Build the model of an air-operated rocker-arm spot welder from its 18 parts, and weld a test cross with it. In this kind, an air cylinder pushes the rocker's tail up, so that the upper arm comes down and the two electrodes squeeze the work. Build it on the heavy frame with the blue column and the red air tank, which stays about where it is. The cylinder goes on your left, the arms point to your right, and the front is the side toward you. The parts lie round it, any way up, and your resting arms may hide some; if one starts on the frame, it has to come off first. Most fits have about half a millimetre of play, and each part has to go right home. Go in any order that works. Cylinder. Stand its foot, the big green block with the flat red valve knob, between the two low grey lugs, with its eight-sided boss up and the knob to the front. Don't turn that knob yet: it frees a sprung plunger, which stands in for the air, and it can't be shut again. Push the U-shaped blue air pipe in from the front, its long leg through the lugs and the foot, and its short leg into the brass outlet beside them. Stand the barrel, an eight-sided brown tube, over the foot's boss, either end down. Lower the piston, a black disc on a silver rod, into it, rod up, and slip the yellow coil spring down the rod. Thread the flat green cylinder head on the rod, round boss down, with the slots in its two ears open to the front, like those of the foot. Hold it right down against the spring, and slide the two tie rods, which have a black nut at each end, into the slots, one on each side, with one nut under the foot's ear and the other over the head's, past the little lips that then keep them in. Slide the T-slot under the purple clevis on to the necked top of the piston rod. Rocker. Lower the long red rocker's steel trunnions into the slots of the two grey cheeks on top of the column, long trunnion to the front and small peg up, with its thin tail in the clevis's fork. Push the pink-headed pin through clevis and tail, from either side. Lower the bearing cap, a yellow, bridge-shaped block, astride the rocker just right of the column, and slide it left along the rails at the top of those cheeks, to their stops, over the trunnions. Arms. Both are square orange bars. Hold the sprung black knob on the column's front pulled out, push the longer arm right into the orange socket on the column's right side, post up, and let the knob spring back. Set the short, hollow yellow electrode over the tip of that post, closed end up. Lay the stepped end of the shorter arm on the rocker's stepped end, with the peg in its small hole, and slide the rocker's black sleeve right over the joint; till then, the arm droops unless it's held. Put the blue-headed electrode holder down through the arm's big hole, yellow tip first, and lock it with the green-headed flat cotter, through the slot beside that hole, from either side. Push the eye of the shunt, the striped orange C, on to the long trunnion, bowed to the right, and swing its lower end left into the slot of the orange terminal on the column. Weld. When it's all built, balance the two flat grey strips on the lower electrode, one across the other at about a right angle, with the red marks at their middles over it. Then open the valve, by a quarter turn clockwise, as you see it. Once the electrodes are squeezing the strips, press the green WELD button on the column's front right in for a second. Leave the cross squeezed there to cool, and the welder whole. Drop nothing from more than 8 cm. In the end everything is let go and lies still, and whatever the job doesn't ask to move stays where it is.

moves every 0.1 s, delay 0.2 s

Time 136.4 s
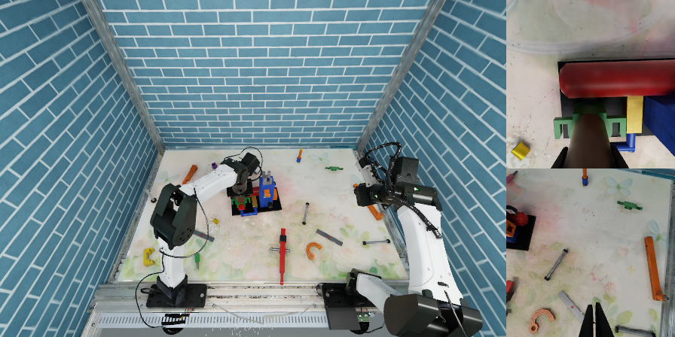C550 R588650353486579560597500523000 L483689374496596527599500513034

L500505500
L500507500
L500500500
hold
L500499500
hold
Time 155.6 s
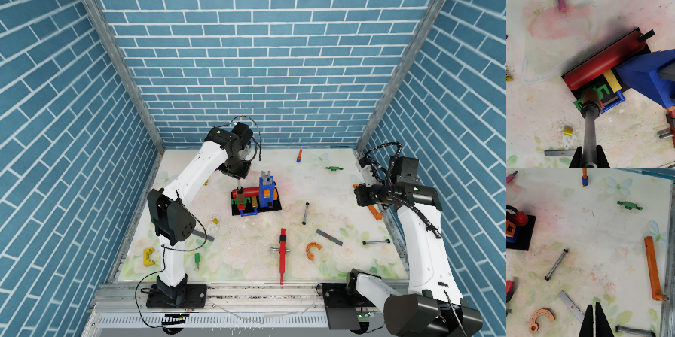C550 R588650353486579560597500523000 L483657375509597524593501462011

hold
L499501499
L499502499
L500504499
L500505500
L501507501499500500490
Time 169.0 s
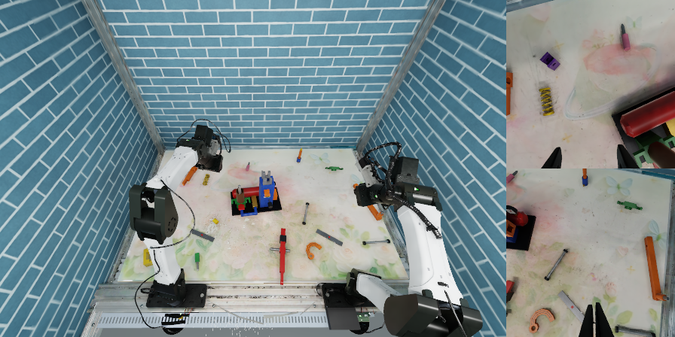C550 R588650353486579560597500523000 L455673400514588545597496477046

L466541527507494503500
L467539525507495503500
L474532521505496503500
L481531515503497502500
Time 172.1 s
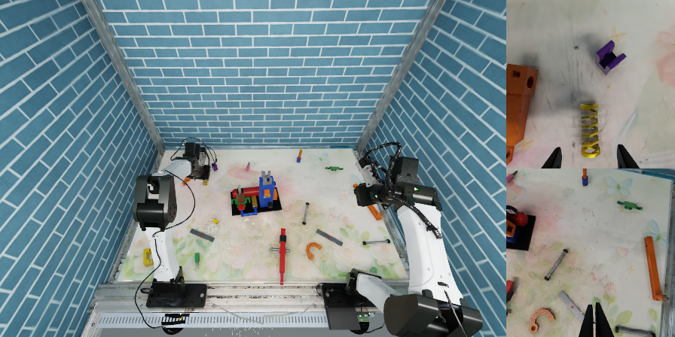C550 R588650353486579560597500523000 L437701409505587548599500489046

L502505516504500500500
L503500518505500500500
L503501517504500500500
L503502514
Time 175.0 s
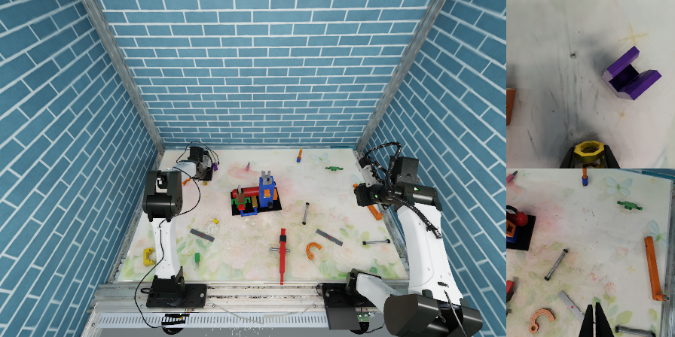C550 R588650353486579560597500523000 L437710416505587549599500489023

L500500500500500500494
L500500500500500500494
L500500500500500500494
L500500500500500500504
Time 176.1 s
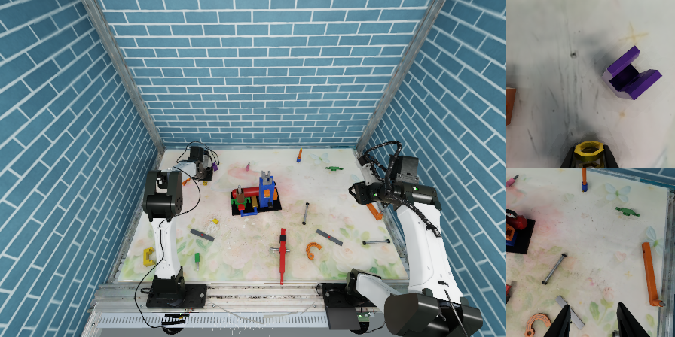C550 R588649358485575565596496527041 L437710416505587548599500490022

R484493529515488497500 L517472485495499488500
R477493532517485496500 L522466483495499486500
R472492536519483496500 L525459484496499485500
R465491536521481495500 L527455484497499484500
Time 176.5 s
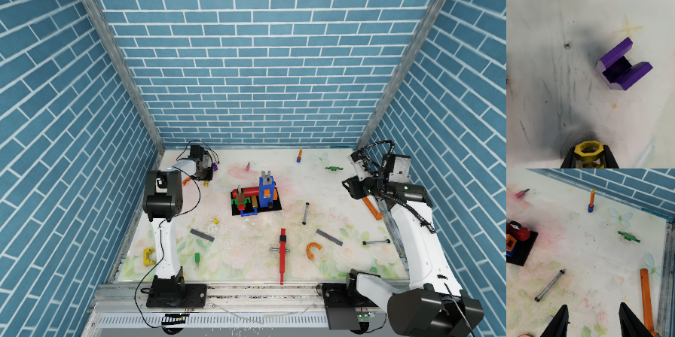C550 R584648364481568571593489535043 L439709414509590543599494492022

R463489535523481495500 L527455483497499483500
R464486530523482496500 L529454479496499482500
R466484526523484497500 L532453475494498481500
R471484522521486497500 L531453476495499481500
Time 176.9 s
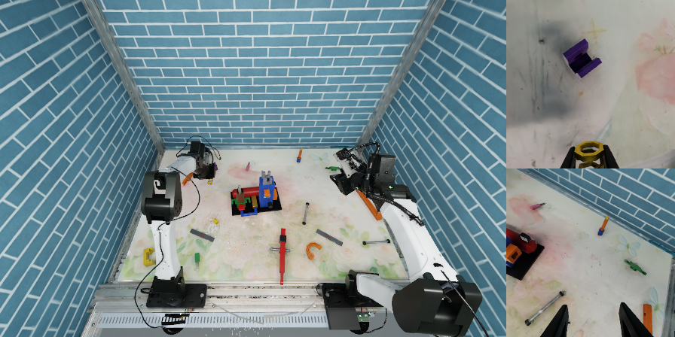C550 R574649373470558576585479549043 L446702411520589540598481494022

R471485518520487498500 L531451474494499481500
R469485516520487498500 L530450472493499480500
R470486513519487498500 L528453472493499482500
R468486511519487498500 L529452469492499481500
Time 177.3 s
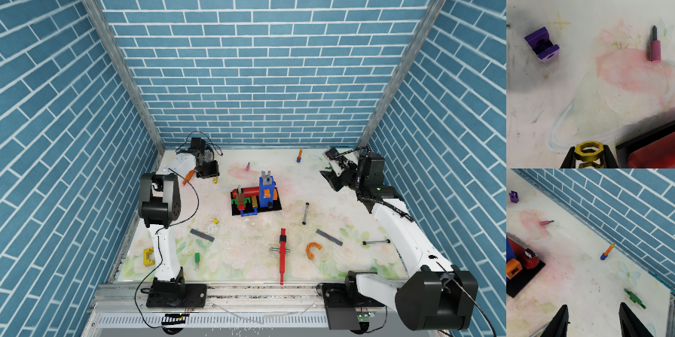C550 R565647378461547580577468556043 L454693406533588536594466498022

R468485509519487498500 L529451466491499481500
R468486507519487499500 L528452467491499482500
R468485504519487499500 L527450465490499482500
R468485502520488499500 L527449463490499481500
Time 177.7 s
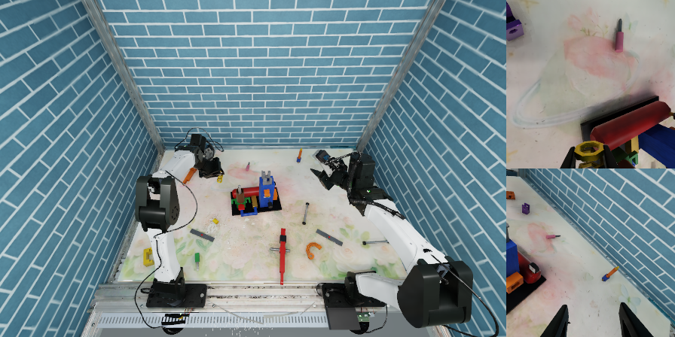C550 R556646381452536580569459560043 L461684399545584530588452504022

R469484500519488500500 L525451463490499482500
R469484497520488500500 L524451461489500482500
R469484495520488500500 L524450460488500482500
R469484494519489500500 L522452460488500482500
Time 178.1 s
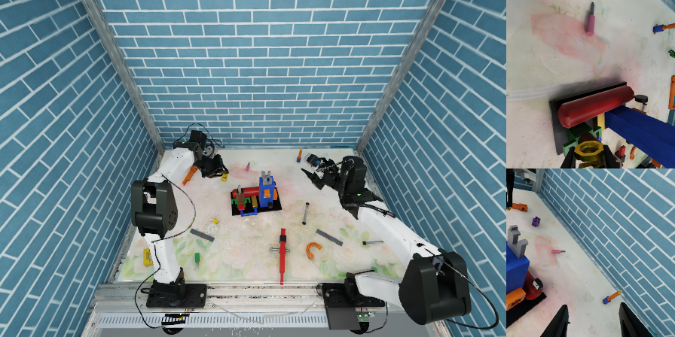C550 R547644381443526578561450561043 L468674392556580524580441511022

R469483491520488501500 L522451459488500482500
R469483489521488502500 L522449458488500482500
R472484488520489502500 L521451460488500482500
R470483483521489502500 L527451468489500481500
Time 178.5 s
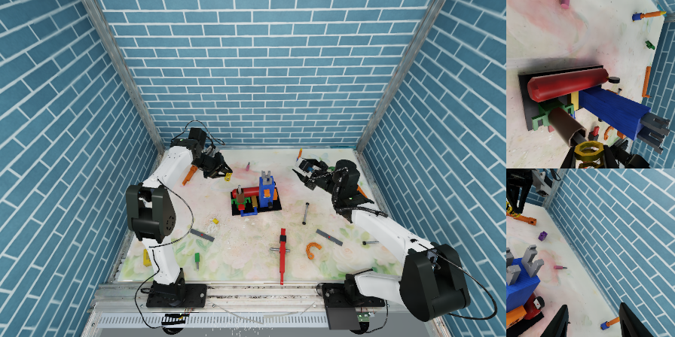C550 R538642379434515574554441560043 L474664385565574517571432519022

R469480479523488502500 L533451476490500479500
R475482482520490502500 L530458482492500481500
R477482480520490503500 L535464486490501481500
R477483477520490504500 L538468491489502481500
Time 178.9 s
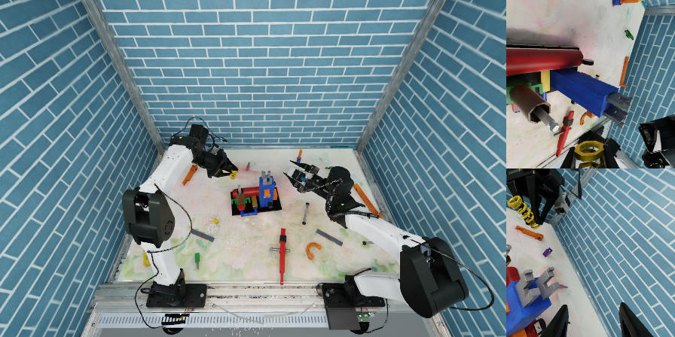C550 R527640373425502566546431556043 L483654379576564512559424527022

R478485476519491504500 L537470494490502482500
R479492476515491503500 L539478494488504483500
R483497479511493503500 L536486493485504485500
R484501480508494502500 L533488493486504486500
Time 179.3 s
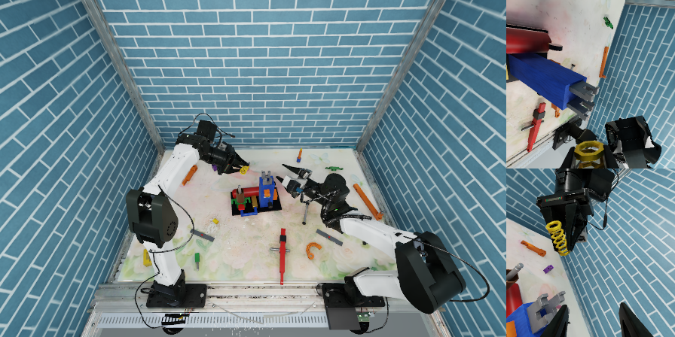C550 R521639367419493558543425551043 L493647378583555508550419532022

R488501485506495502500 L526487492488504488500
R493498491505497502500 L520488491491504490500
R498496496504499502500 L517489492493504492500
R499497497503500502500 L515492491494505493500
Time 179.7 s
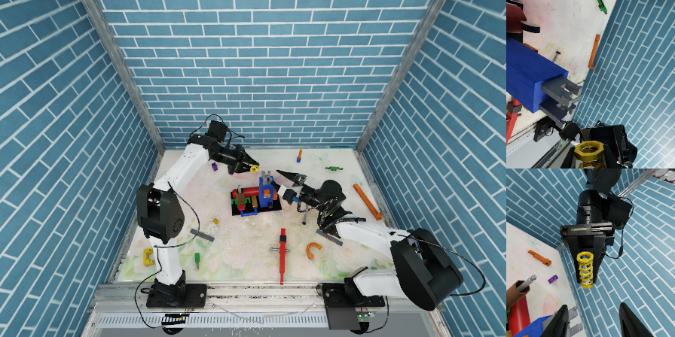C550 R516640362415490552540423550043 L502646378588548500543419540022

R499498497503500501500 L514493491494505494500
R499499497 L512494491495505494500
R499499497 L511493491495504494500
R499499498 L510493491495504494500
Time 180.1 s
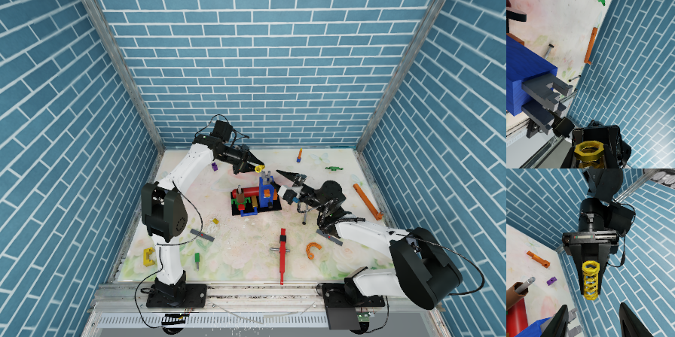C550 R516640362415489552540423549043 L507646377589545497542420543022

L510494491495505495500
L508495492496504495500
L505495492496504496500
L502494491496503496500
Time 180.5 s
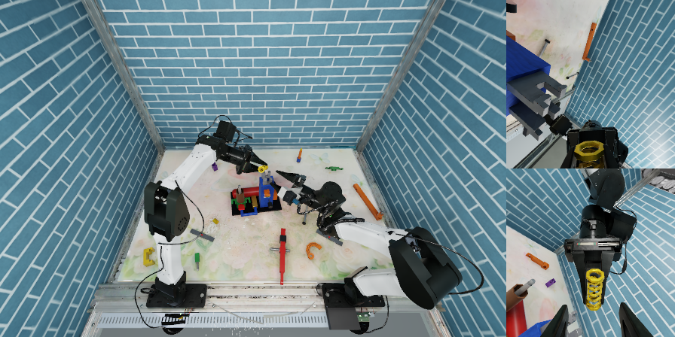C550 R516639361415487551540422547043 L510646377590543494541420544022

L501494492497503496500
L501494492497503496500
L501494492497503496500
L500495493497503497500
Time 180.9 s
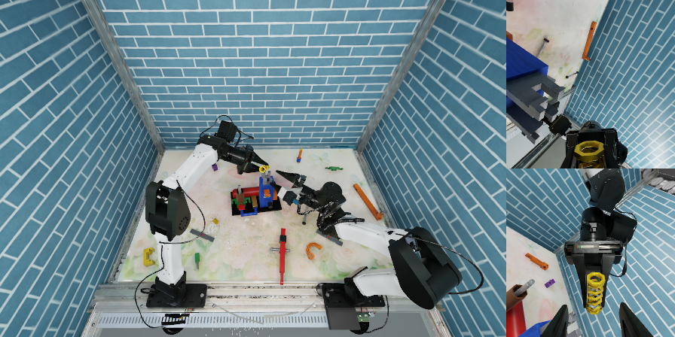C550 R516639361415487551541422547043 L510646377590543494541420544022

L500497494498502498500
L499498496
L499499498
L499500498
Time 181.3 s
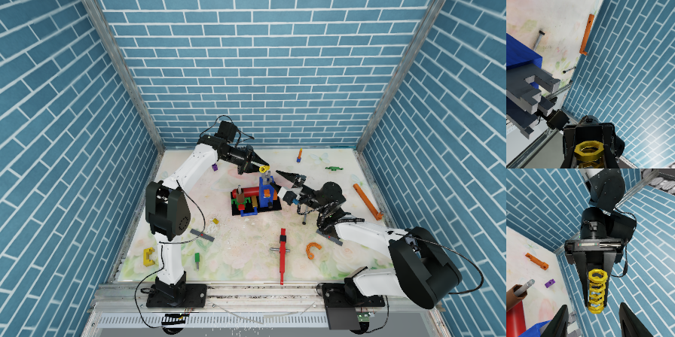C550 R516639361415487551541422547043 L511645375591540491540420545022

hold
hold
hold
R496498504499500501500
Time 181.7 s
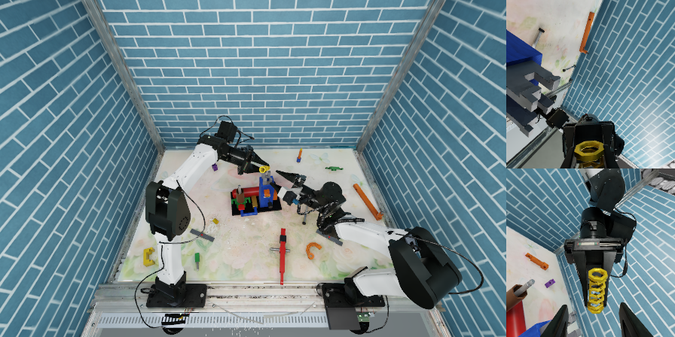C550 R516639361415487551541422547043 L511645375591540490539420545022

R492496507498500501500
R489493511497500501500
R489485513
R488483514
R488487512
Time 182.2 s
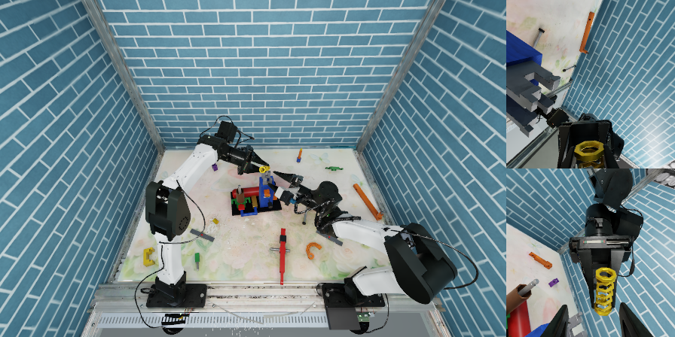C550 R513641362415489551539422549043 L511645375591540490540420545022

R489492510
R491492509
R492491509
R492490509
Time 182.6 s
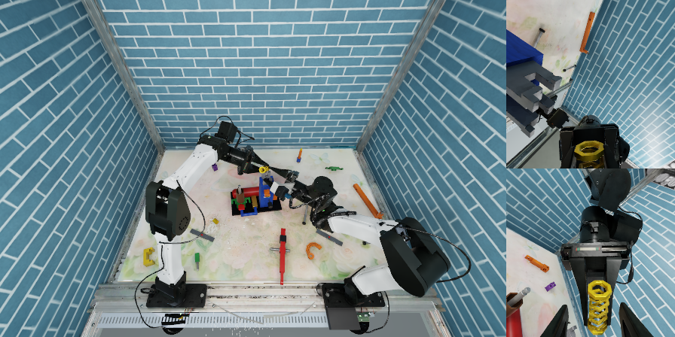C550 R510639365415488551540423549043 L511645375591540490540420545022

R494490507
R494491507
R493490507
R494490506
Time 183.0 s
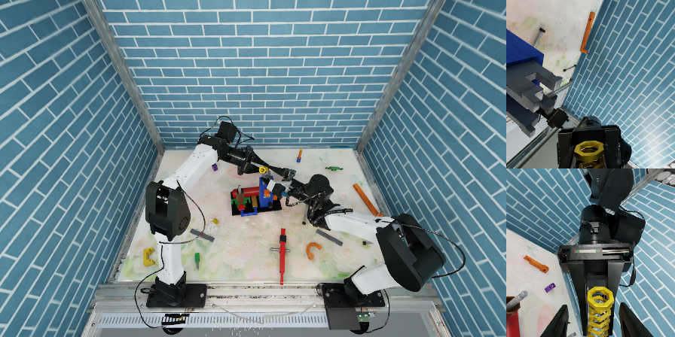C550 R508639367415489551540423549043 L511645375591540490540420545022

R496490505
R499491504
R499491504
R499491504
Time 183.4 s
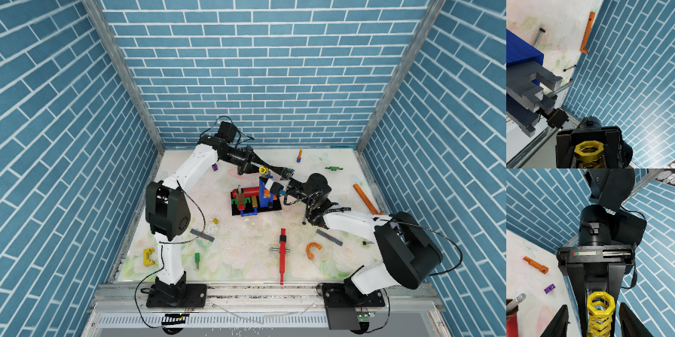C550 R506639367415489551540423550043 L511645375591540490540420545022

R499491504
R499492503
R500496502
hold
hold
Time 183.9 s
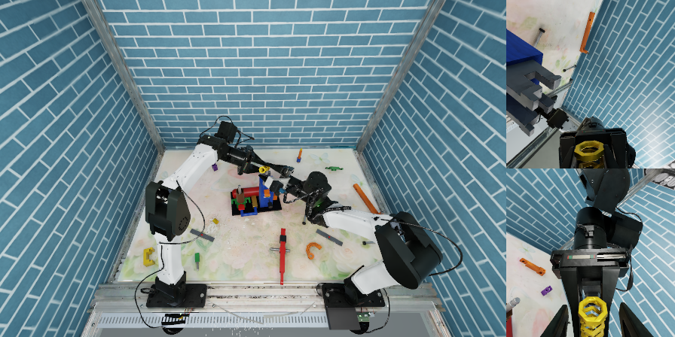C550 R506636368415488551541423549043 L511645375591540490540420545022

R500500500499500501494
R500499500500500501494
R500499500500500501488
R500499500501500501488
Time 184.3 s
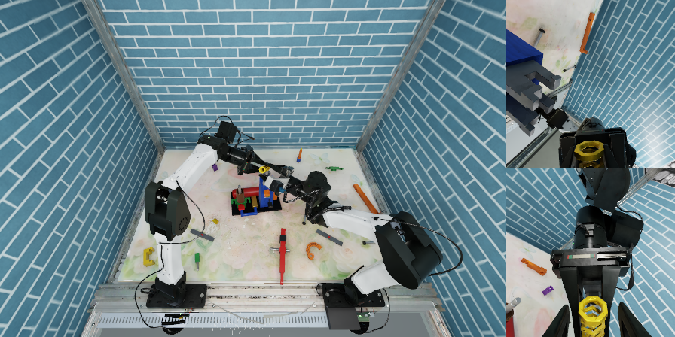C550 R506637368415488551541424550040 L511645375591540490540420545022

R500499500501500501488
R500498500501500501488
R501497499501500501488
R501497499501500501488
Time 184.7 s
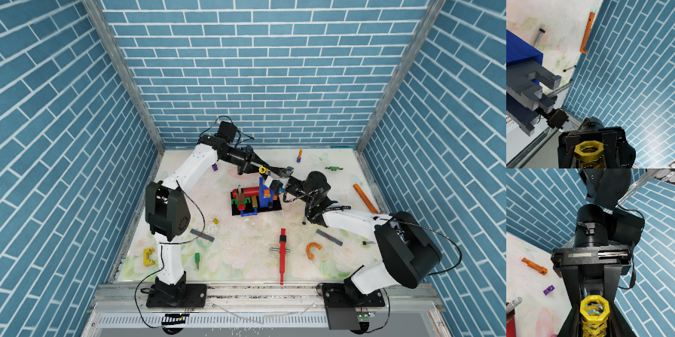C550 R506637369415489552541424551024 L511645375591540490540420545022

R500497499501500500494
R500497499501500500494
R500497499501500500494
R500497499501500501504
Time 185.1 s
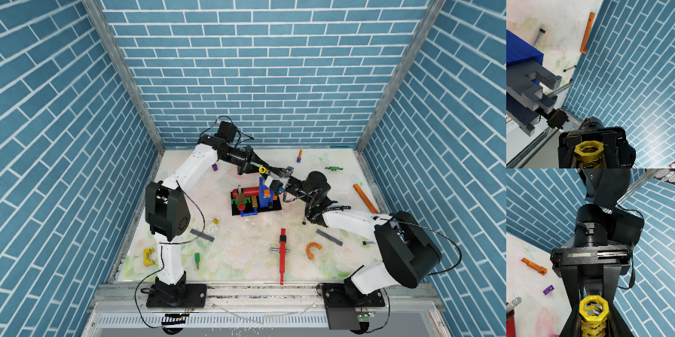C550 R506637369415488552541424550022 L511645375591540490540420545022

R500497499
R501497499
R501498499
R501498499
R500498499
R500498499
R500498499
R500498499
R500498499
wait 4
L500501501500500500516
L500501501500500500516
L500501501499500500511
R500507501498500497500
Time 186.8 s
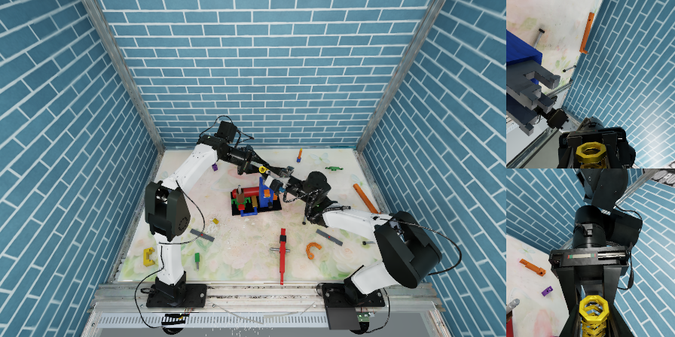C550 R506636368415486552542424549022 L511644375591540490540420545031

R500508501498500497500
R500508501498500497500
R500508501498500497500 L493498501
R500507501498500497500 L485495502
R500507501498500497500 L487495502
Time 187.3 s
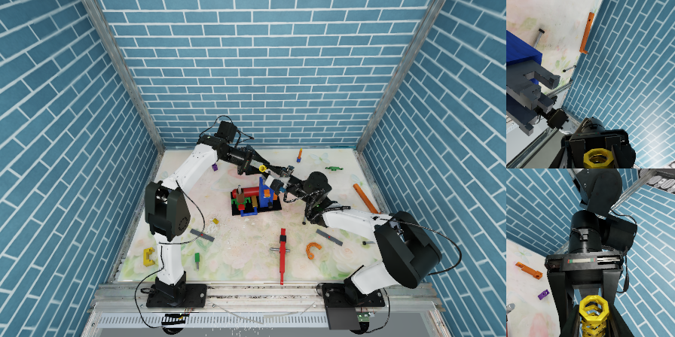C550 R506635368416485551543424548022 L511644375591540490540420545037

R500505500 L484494503
R501502500 L486496500
L487497500
R501498499 L491500500
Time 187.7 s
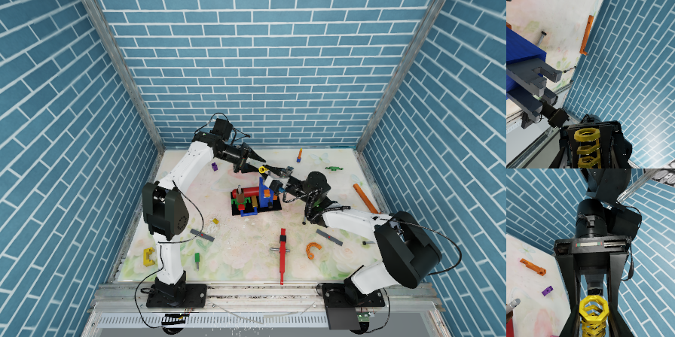C550 R506637368415488552541424550022 L506642375591541492540420544037

R500498499 L492502500497502499500
L493504500497502499500
L492503501497501499500
L491502502
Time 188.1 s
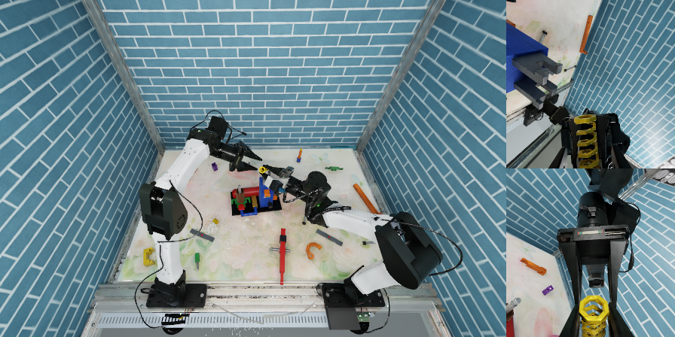C550 R506637368415488552541424550022 L503640375591541492540419543037

L491501502
L494501502
L497503501497501499500
L499505501497501499500
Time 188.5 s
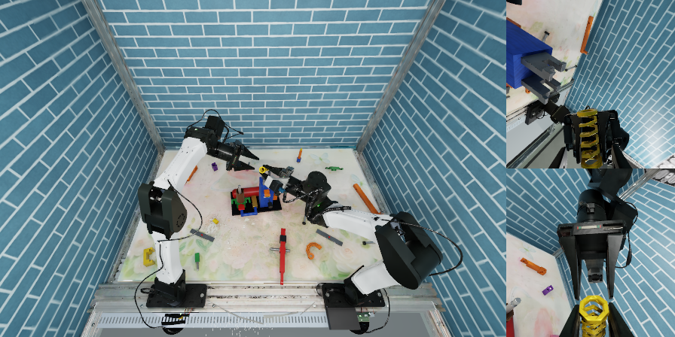C550 R506637368415488552541424550022 L500639376591541492540419543037

L500505501497501499500
L500505502497501499500
L500505502497501499500
L500504502
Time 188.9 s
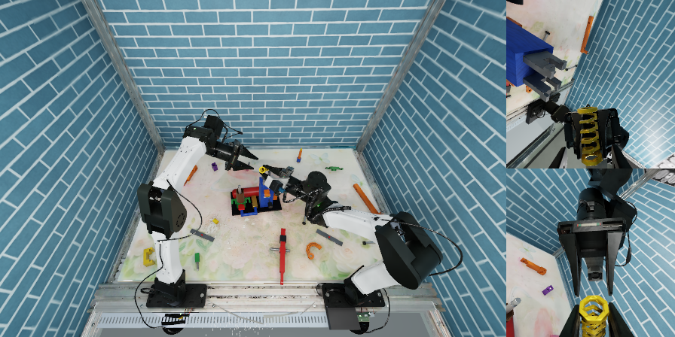C550 R506637368415488552541424550022 L500639375591541492540419543037

L499502501
hold
hold
hold
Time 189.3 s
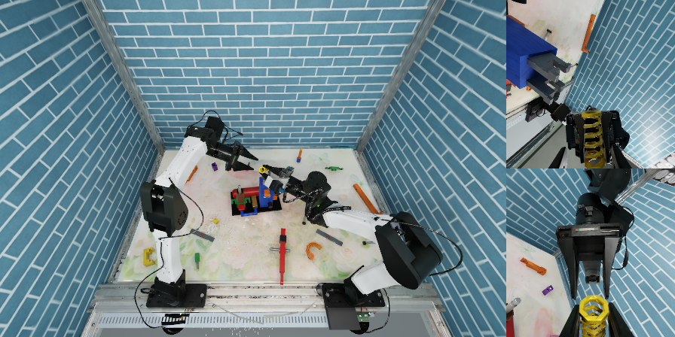C550 R506637368415488552541424550022 L500640376591540490540420545037

hold
hold
L494503503508500503500
L487505505515499506500
L481505505518499508500
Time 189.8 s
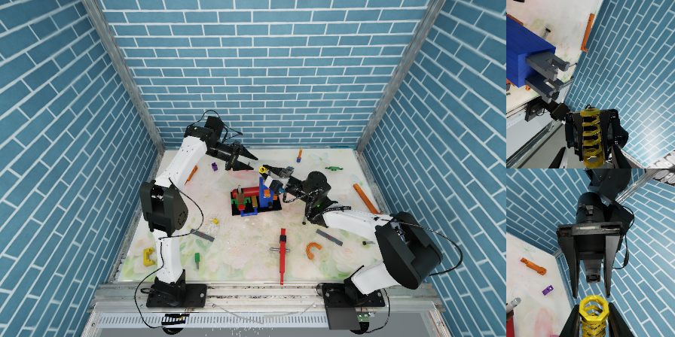C550 R506637368415488552541424550022 L500640376591540490540420545037

L477504504519498509500
R500498504498503503500 L476498501520498509500
R500497509496506505500 L476494498521498509500
R501496513494509507500 L470493497524497512500
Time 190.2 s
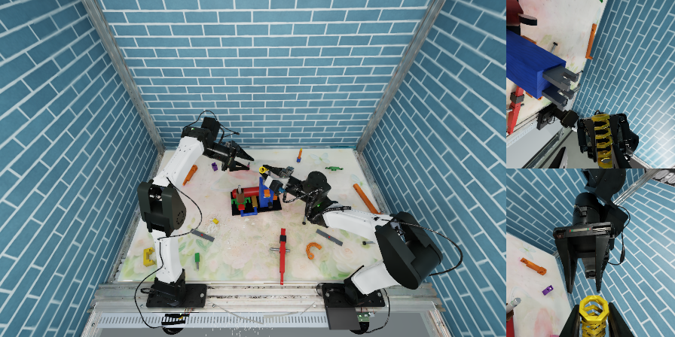C550 R506637368415488552541424550022 L495643378589544495543417536037

R500496516493511508500 L464495497526497514500
R497496518492512509500 L458497497528497516500
R495496519492513510500 L456498497529497518500
R494495519492513510500 L456500496528498520500
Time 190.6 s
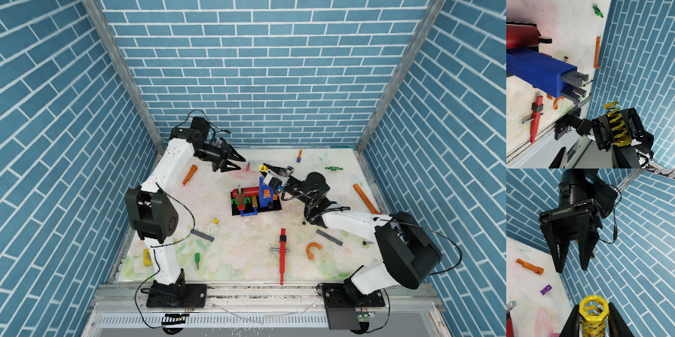C550 R506636370419487557547428551022 L486642377586551505549416522037

R495494518492514511500 L456501495528498521500
R492494519490516513500 L455502494527498522500
R490495519488518516500 L454504493526499523500
R488497518487519518500 L454503493526499525500
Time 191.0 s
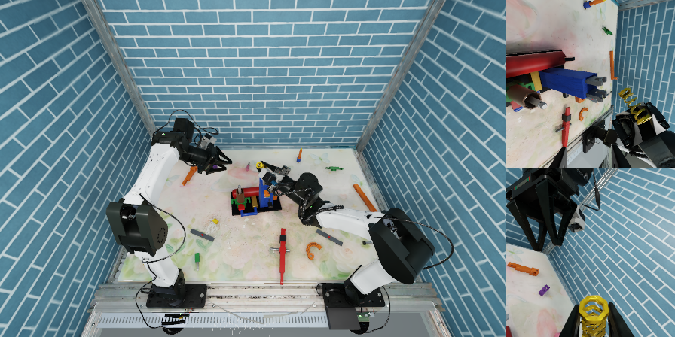C550 R503636373426486566557436551022 L473641375577560520561421504037

R490499516486521519500 L453504492525499526500
R493500513487522520500 L453505490524500527500
R494500511487522521500 L452505489523500528500
R495504508487522521500 L452506488522500529500
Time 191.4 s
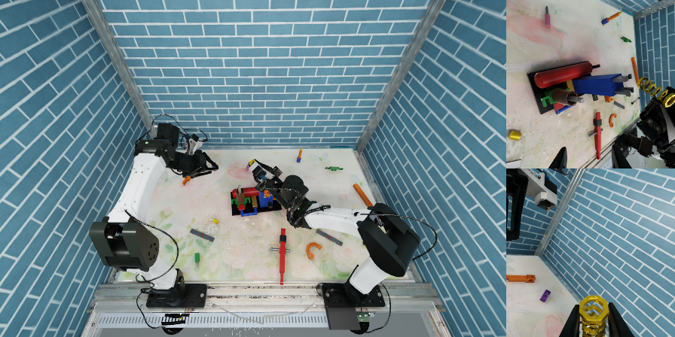C550 R497637376439486578572450548022 L461643371565569533575434490037

R496507506487522520500 L452507487520500529500
R496513504486522520500 L452507486519500530500
R496517503486522519500 L451507486518500531500
R496524503486522519500 L451508484516500532500
